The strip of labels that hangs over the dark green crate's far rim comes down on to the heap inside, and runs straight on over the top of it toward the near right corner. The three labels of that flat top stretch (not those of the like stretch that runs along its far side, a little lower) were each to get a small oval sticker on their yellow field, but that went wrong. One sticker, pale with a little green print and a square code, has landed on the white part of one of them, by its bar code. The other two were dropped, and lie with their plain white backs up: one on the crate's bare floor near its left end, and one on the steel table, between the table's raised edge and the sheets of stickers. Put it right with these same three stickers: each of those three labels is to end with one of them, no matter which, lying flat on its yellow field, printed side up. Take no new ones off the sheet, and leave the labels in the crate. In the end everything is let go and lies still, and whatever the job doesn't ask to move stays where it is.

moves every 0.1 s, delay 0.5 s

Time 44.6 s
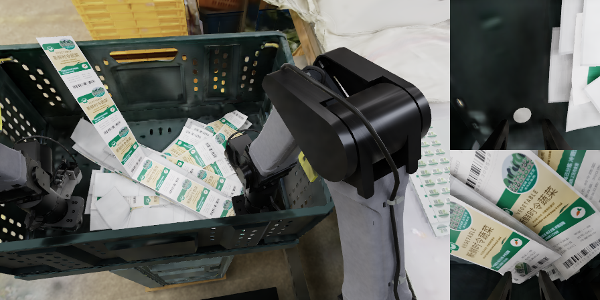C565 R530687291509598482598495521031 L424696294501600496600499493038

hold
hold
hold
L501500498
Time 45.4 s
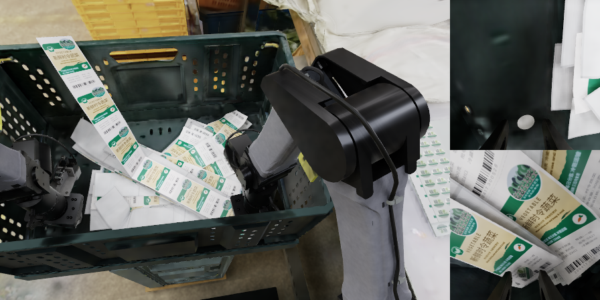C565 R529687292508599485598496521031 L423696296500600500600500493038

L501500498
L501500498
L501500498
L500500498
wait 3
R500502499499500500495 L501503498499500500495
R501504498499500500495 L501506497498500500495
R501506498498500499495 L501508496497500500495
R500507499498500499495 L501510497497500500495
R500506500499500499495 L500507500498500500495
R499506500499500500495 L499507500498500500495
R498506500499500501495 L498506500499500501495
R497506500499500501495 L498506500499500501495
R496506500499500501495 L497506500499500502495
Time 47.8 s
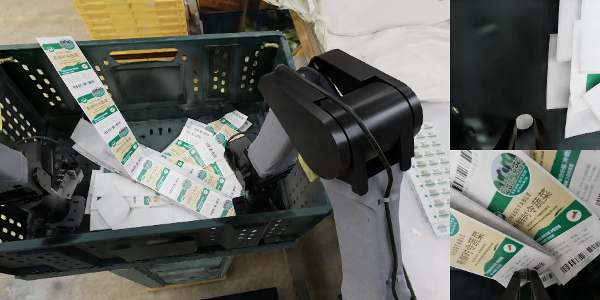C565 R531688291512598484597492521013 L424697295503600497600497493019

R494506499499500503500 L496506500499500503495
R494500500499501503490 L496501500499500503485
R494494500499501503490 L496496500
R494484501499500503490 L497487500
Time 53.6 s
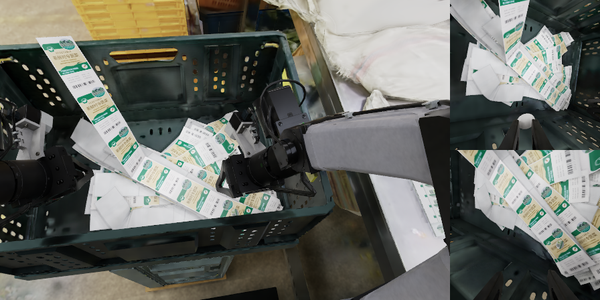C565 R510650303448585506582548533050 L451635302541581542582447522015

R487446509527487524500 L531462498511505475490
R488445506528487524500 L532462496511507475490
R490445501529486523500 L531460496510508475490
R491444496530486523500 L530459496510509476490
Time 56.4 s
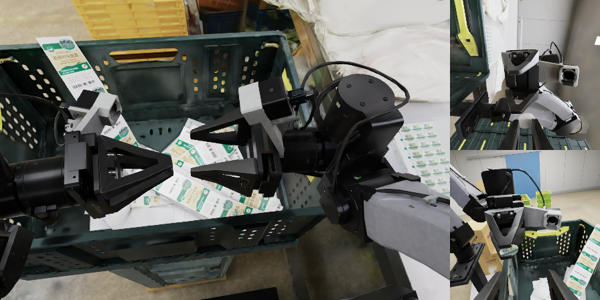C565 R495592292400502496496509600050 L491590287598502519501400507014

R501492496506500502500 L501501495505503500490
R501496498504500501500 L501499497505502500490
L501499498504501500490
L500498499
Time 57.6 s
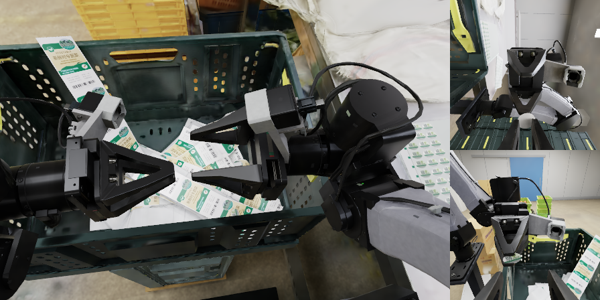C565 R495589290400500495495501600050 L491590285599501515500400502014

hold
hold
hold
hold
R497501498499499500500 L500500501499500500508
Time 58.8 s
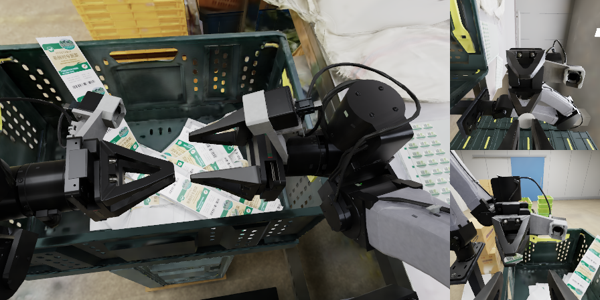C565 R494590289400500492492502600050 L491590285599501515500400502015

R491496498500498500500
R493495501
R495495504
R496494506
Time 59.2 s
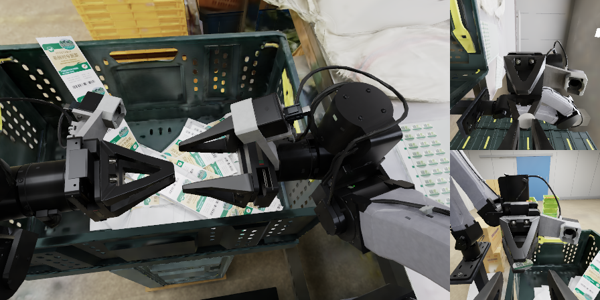C565 R492590286401500488488502599050 L491590285599501515500400502015

R496494506
R496494506
R496494506
R497494506
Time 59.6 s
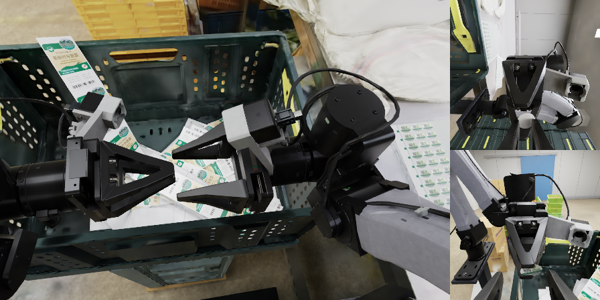C565 R490591284401501485485503599050 L491590285599501515501400503015

R498495504
R499498502
hold
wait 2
R500500500500499500460
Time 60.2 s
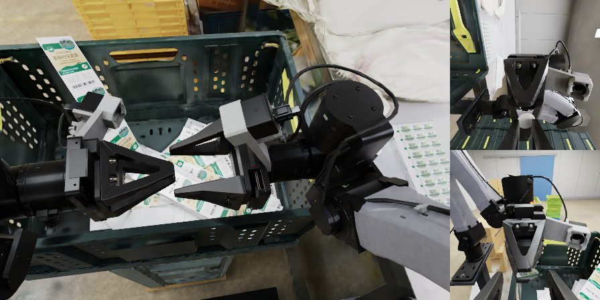C565 R490589285401501486486502599050 L491590285599501515500400502015

R500500500500499500460
R500500500500500500469
R500499501501500500482
R500499501501500500482
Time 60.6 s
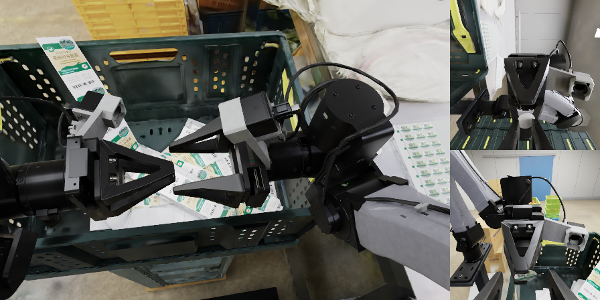C565 R489589286401501486486502599050 L491590285599501515500400502015

R500500500501500500482
R500499500
hold
hold
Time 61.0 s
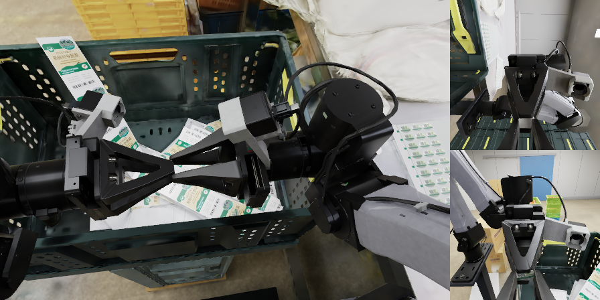C565 R489589285401501486486503599019 L491590286599501516500400502015

hold
L500500499500500500521
L500500499500500500521
L500500499500500500512
hold
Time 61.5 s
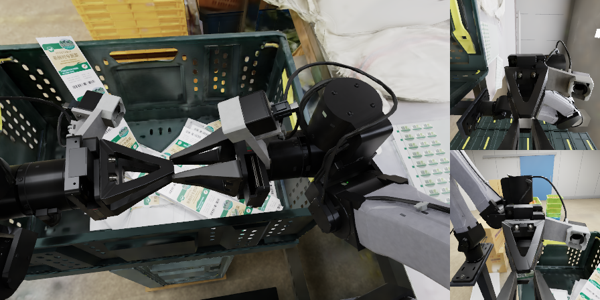C565 R489589285401501485485503599019 L491590286599501516500400502015

hold
hold
R501500500 L499500499
R501500501 L497500499
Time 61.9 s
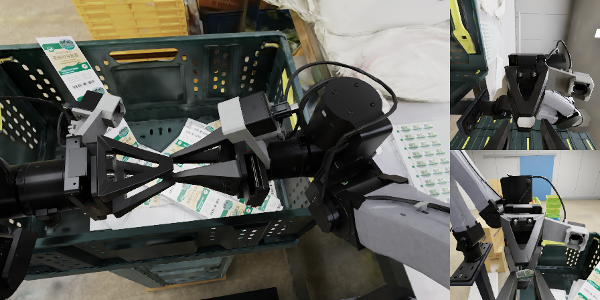C565 R489589286401501486486501599019 L491590286599501515500400502034

R504504511498503498490 L490500500500496500500
R507507521496505495490 L482500501500494500500
R509515529494509490490 L479500502500491500500
R510523534492512485490 L479502501499490500500
R506538528491513480490 L483503500498491500500
R503549521490513477490 L484504501498490500500
R501559516490512474490 L485504502498490500500
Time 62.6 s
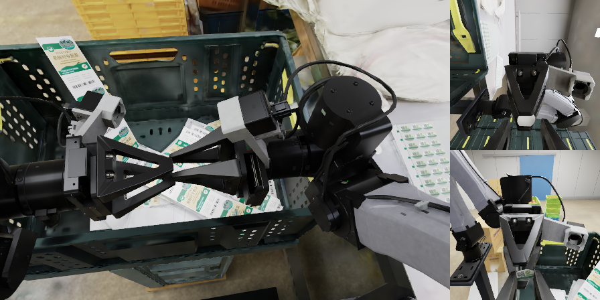C565 R490589288401502487487502599019 L490589286599501517500400502034

R500562515491511473490 L485505503497489500500
R498560513493508472490 L484504505498488500500
R498557514495506472490 L483505506498487500500
R499555514497505472490 L483505507498486500500
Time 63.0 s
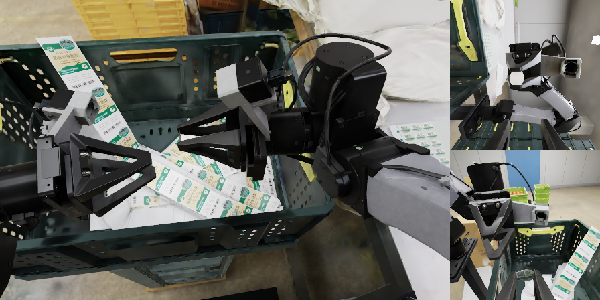C565 R491593298401516500501506600019 L484588287597500525500400500034

R499554514498503472490 L483506508498485500500
R500554512498502472490 L483505508499485500500
R501554512498500472490 L482506509499485500500
R504554508498499472490 L482506509499485500500
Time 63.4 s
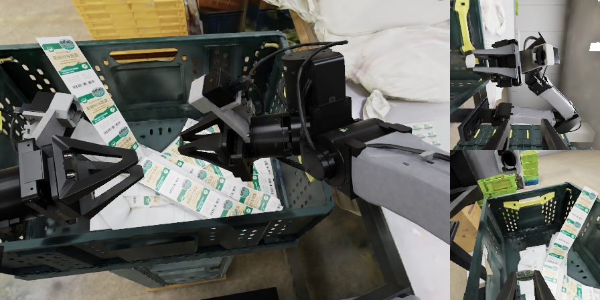C565 R490610303409541507513512598019 L481586287595500531500400501034

R506555504498498472490 L481506509499485500500
R509555500498496472490 L481505508499485501500
R510555498498495472490 L481505508499485501500
R512555497498494472490 L482505508500485501500
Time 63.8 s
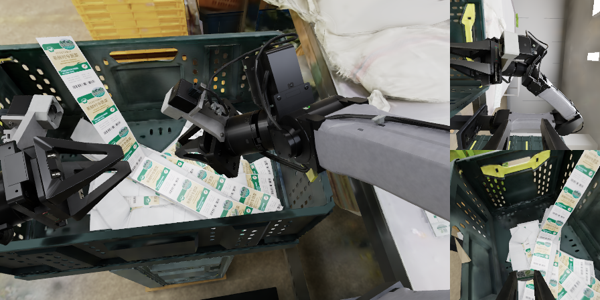C565 R488624308424564508518509598019 L477586288592500540500400502034

R512555496498493473490 L481506509500486501500
R513555495497492473490 L483507508499487501500
R513555495497491473490 L485508507499488501500
R513554494497490473490 L489507505500491501500
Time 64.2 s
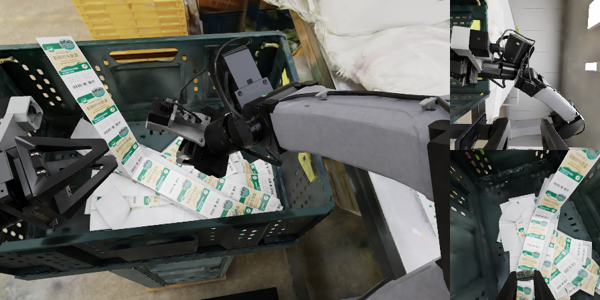C565 R488639310444583505517505598019 L473585289587500549499400502034

R515554492496489473490 L491508504501493501500
R516554491495489474490 L492508504501494501500
R517553490495489474490 L493508504501494501500
R516539489495492481490 L493506504501494501500
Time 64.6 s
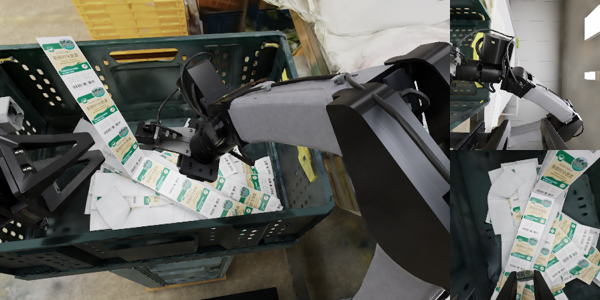C565 R489654311466594502511502599019 L470584291583501556499400503034

R516536488495495486490 L493506504501494501500
R516533488495497490490 L494504503502495501500
R514535490495498491490 L496501502502497502500
R512530489496498493490 L498499501503499502500
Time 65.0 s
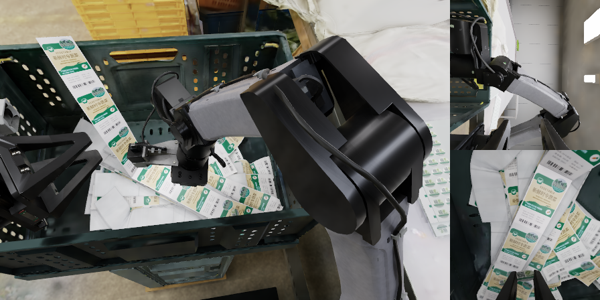C565 R489668312488599499500501600019 L469585291582501558499400503034

R509526490497498495490 L500497500
R506523492497498497490 L500497500
R506524492497499498490 L500497500
R507524492497499497490 L501497500
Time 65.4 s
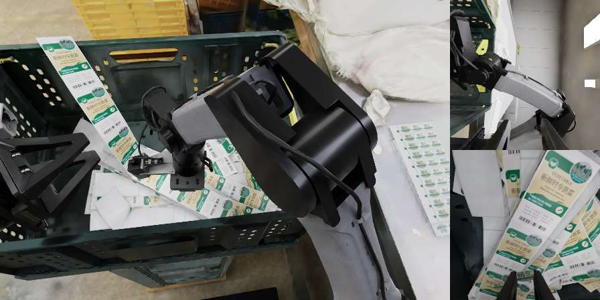C565 R491676311497600497497503600019 L468587292579502561499400505034

R507523492497499498490 L501497500
R506520492497499498490 L501497500
R506520492497499498490 L501498500
R506520492497499498490 L501498500
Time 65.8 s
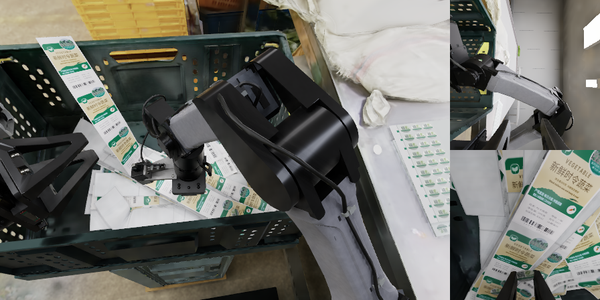C565 R491681311499600497496503600019 L468587292579502562500400503034

R506519492497499498490 L501498500
R507517492497500497490 L501498500
R507514492497500497490
R507513492497500498490
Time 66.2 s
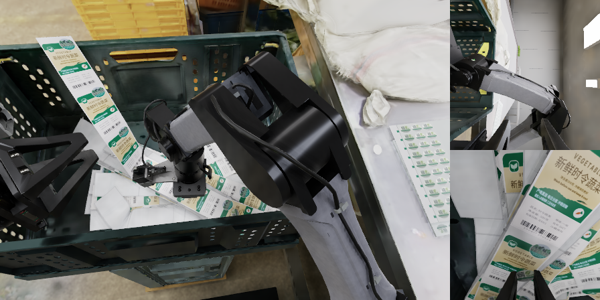C565 R491683311499600497496503600019 L467587292579502562500400503034

R507513491497500498490
R508513490496500497490
R508512490496500497490
R506508492497500498490
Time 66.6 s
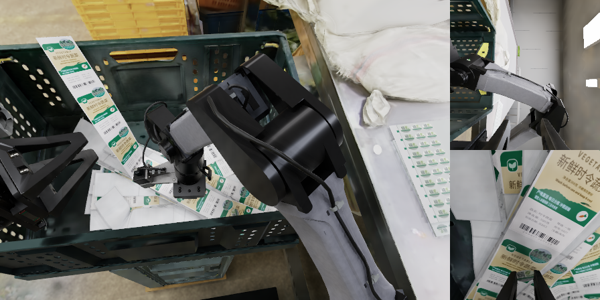C565 R491685311499600497495503600019 L467587292579501562500400502034

R503502495
R502500497
R502500498
R502500498
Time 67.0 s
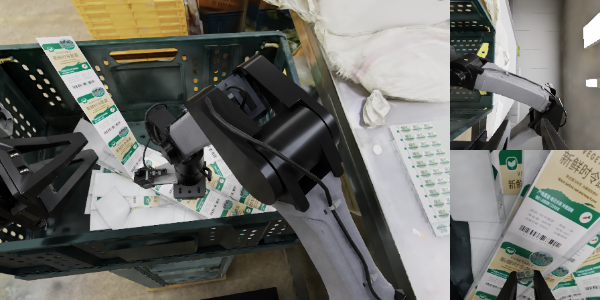C565 R492687310501600495495505600019 L467587292579501562500400502034

R502500498
R502500498
R502500498
R502500498
R502500498
R502500498
R502500498
R502500498
R502500498
R501499498
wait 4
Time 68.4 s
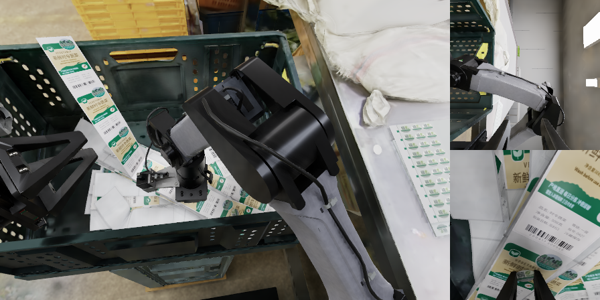C565 R493688309501600495496505600019 L467586292579501562500400502034

R500499500500500500514
R499499500500500500514
R499499501500500500512
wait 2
R498499501
R498496502
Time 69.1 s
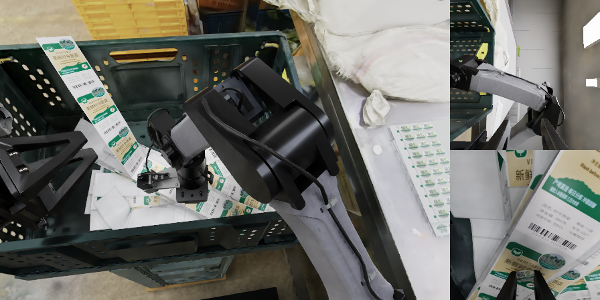C565 R493688309502600494496506600026 L467586292579501562500400502034

R498493502
R499479502
R499464504501501501500
R500447506502507501500
R500435509503514502500
R504433509503521501500
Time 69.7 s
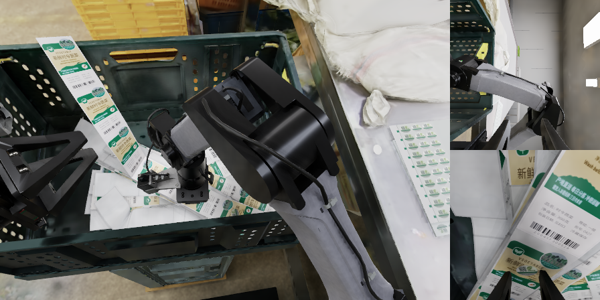C565 R494688308503600493496507600032 L467586292579501562500400502034

R509436505501526499500
R520441504499530498500
R526444505499532498500
R530443508500533499500
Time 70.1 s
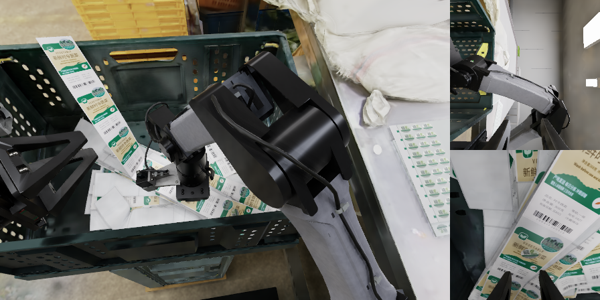C565 R493677309502600494498506600032 L467586292579501562500400502034

R531443508501533499500
R532443507501532499500
R532445506500532499500
R532444507501532499500
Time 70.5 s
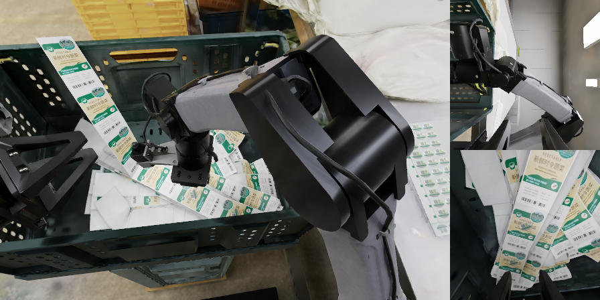C565 R495662310501600495517505598032 L467586292579501562500400502034

R530442510502532499500
R530441513503531500500
R532443513503531500500
R538454511503530499500
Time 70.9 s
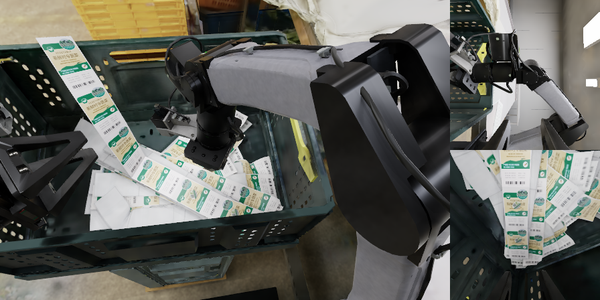C565 R506644312500600494548505588032 L467586292579501562500400502034

R542464509502529499500
R536474508503523499500
R536477510504522500500
R537478511505522500500
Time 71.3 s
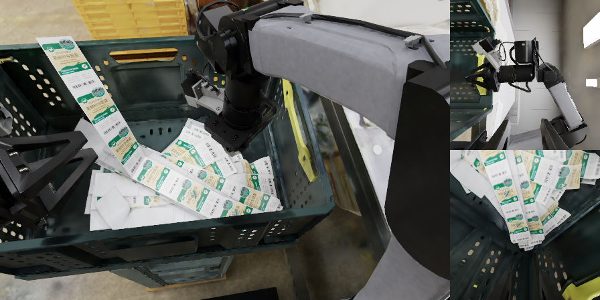C565 R515630315500600494571504571032 L467586292579501562500400502034

R535479511505520500500
R538483511505521499500
R539486510505522499500
R536488510505520499500
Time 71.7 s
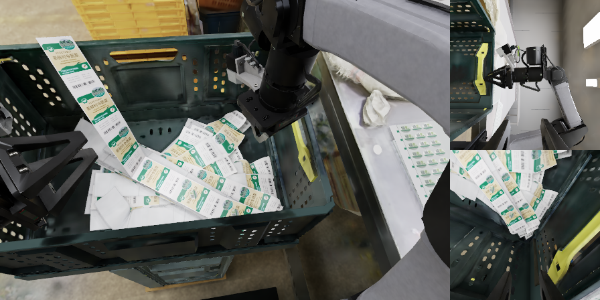C565 R526624316500600492584504554032 L467586292579501562500400502034

R539489509505521499500
R541491508504521498500
R538492507504519498500
R540494507504520498500
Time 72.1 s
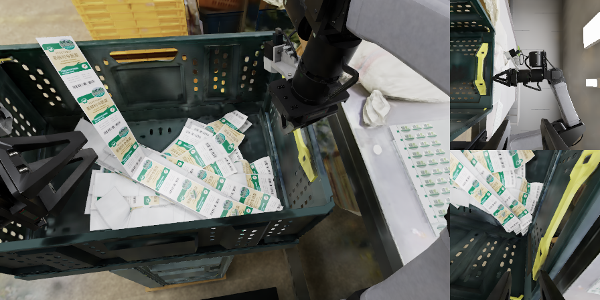C565 R539621319498600493594504534032 L467586292579501562500400502034

R542495508504521498500
R539496508504520497500
R540502508504521497500
R540508509504521497500
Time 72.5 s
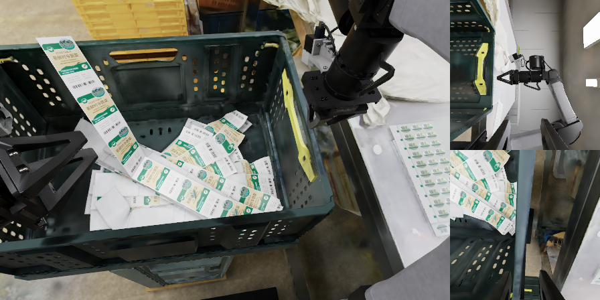C565 R551620320497600494599504515032 L467586292579501562500400502034

R536511510504519497500
R539518510504521497500
R540524510503522496500
R537525510502520496500
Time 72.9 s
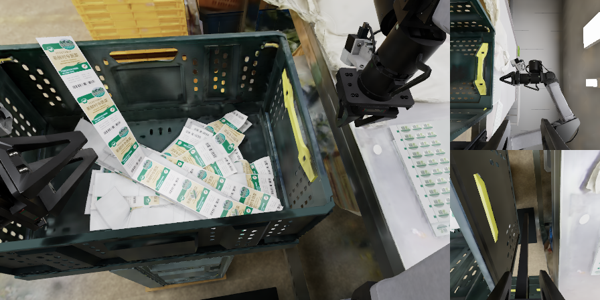C565 R561620320496600494600503499032 L467586292579501562500400502034

R537528511503520496500
R536531512503519496500
R531529511503517496500
R526530511503513496500
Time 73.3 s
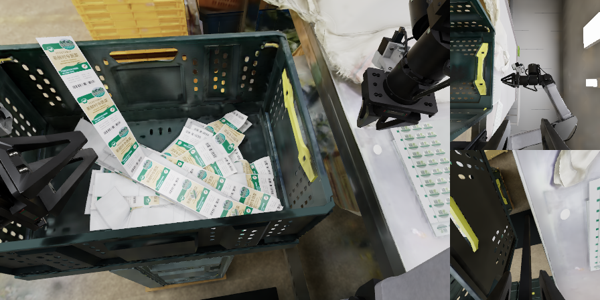C565 R573623320496600496598503479032 L467586292579501562500400502034

R520528510504509496500
R517527510504506496500
R516524509503505496500
R515521510503505496500
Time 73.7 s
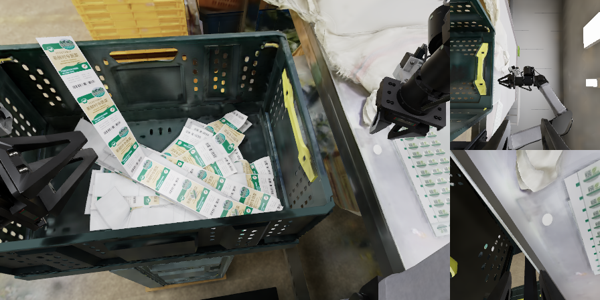C565 R582631321496600496593502463032 L467586292579501562500400502034

R514517509503504496500
R512516507503504496500
R512515506502504496500
R511516505502504497500
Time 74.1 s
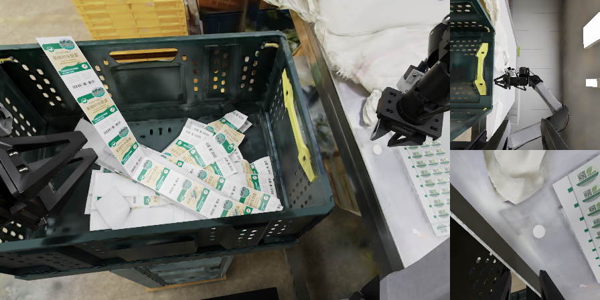C565 R585638321496600496591502459032 L467586292579501562500400502034

R511517506502504497500
R511515505502504497500
R510512505502503497500
R510508505502503497500
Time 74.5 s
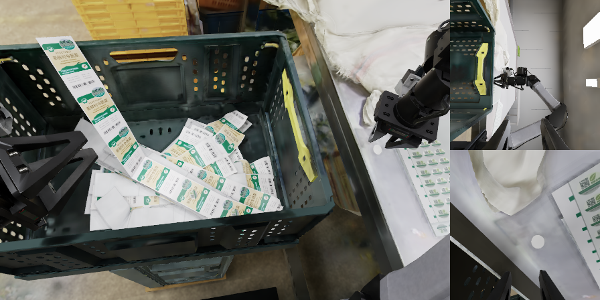C565 R586641322496600497591502458032 L467586292579501562500400502034

R510507505502503497500
R509507504501503497500
R509507504501503497500
R508506503501503497500
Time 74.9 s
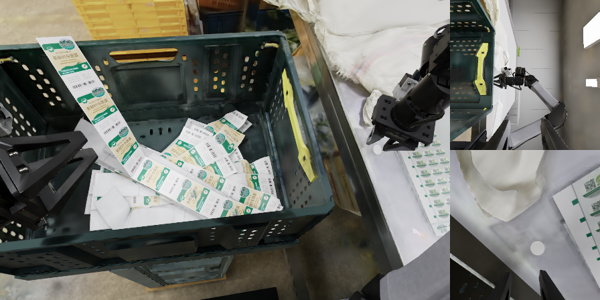C565 R586644322496600498591502458032 L467586292579501562500400502034

R506504502501503498500
R504501501
hold
hold
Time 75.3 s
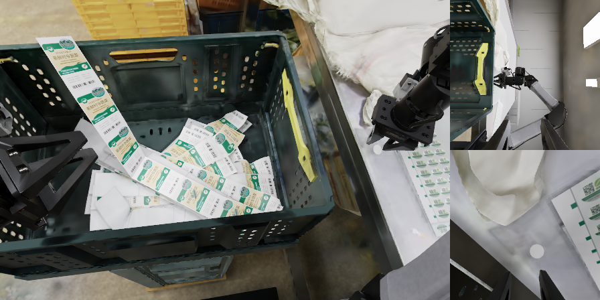C565 R587645323497600498590502457032 L467586292579501562500400502034

hold
hold
R502504499
R504506499
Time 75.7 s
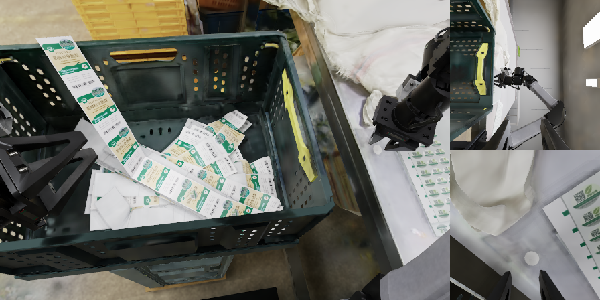C565 R589645324499600500589501455032 L467586292579501562500400502034

R505508499
R504508499
R503508500
R502506501
R501506502
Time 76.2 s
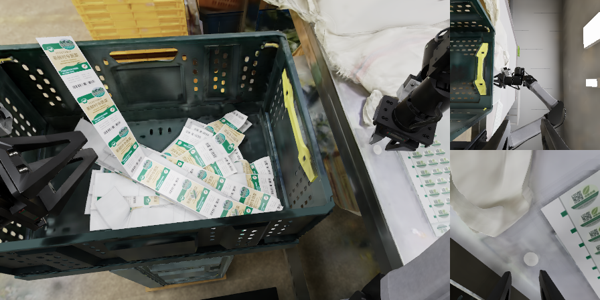C565 R589646323499600499589501454032 L467586292579501562500400502034

R501506502
R500504501
R500503501
hold
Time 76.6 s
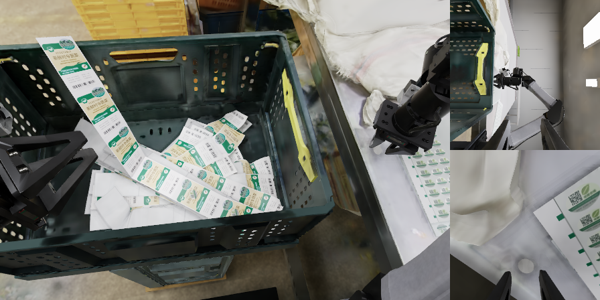C565 R590649323499600499588500453032 L467586292579501562500400502034

hold
hold
hold
R500502499499497500495
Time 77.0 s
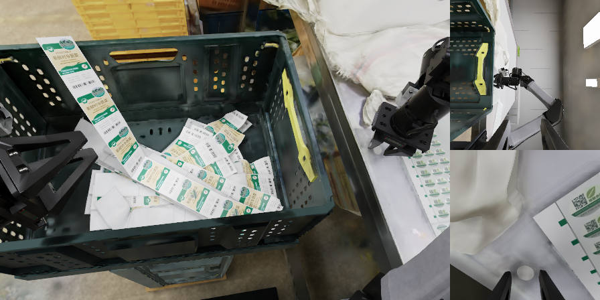C565 R590650323499600499588500453032 L467586292579501562500400502034

R499505497498497501495
R498507496497498501495
R498507496497499501495
R497507496498499501495
R497507497498499502495
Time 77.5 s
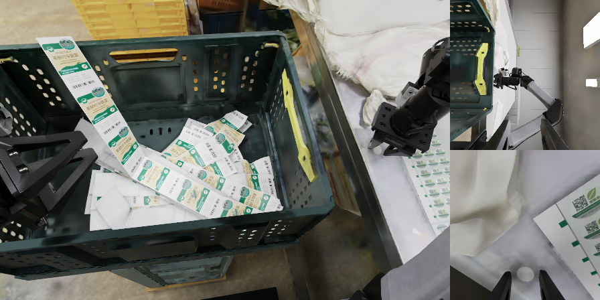C565 R590651323499600499589500453030 L467586292579501562500400502034

R496507497498499502495
R495507497498499503495
R495507497498499503495
R495507497498499503495
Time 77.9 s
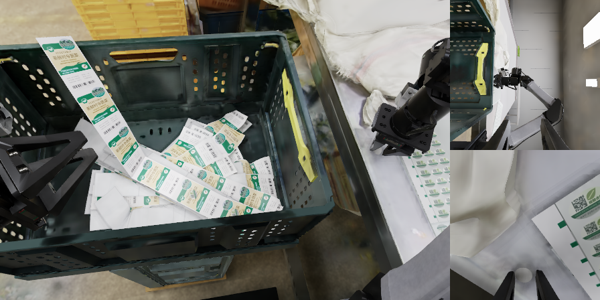C565 R591651323500600498589499454023 L467586292579501562500400502034

R494507497498499503495
R494507497498499503495
R495507497498499503495
R495507497498499503495
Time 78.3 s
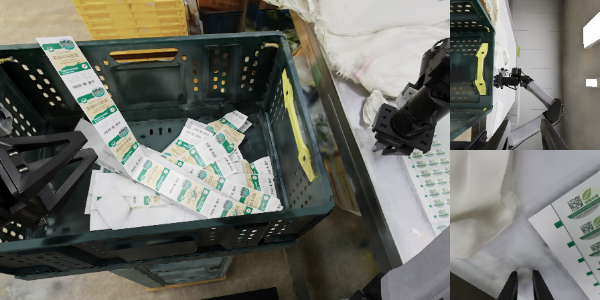C565 R591651323501600498589498454016 L467586292579501562500400502034

R495501497498499503488 L500500500500499500515
R495495497498499503490 L500500500500500500515
R494482496499499503490 L500500499500500500508
R493469495500499504490
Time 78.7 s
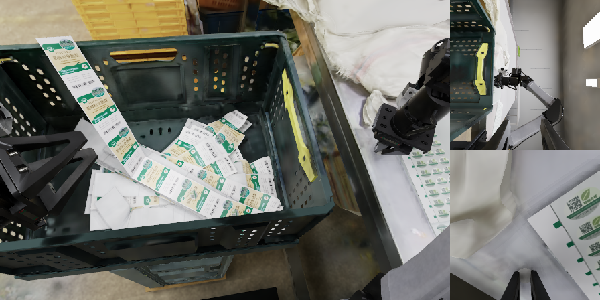C565 R592651322501600498589498454013 L467586292579501562500400502034

R487458489505501506490
R482447486512503508490
R484450490514503506490
R480453486516504509490
